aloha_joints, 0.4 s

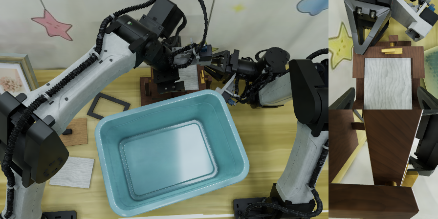R joints -1 129 50 82 -76 -91, 409 -154 102, 25 97 1, -7 1 100, 20. L joints -41 128 118 -55 19 47, 366 -83 130, 8 -51 -86, -100 1 -10, 92. Camera 59 -5 726, 32 -5 -95, -6 -100 3
[-0.715, 2.242, 2.059, -0.958, 0.337, 0.818, 0.98, -0.019, 2.259, 0.876, 1.438, -1.335, -1.585, 0.21]

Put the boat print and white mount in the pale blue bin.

[-0.713, 2.278, 2.067, -0.964, 0.343, 0.827, 0.99, -0.019, 2.259, 0.876, 1.438, -1.335, -1.585, 0.10]
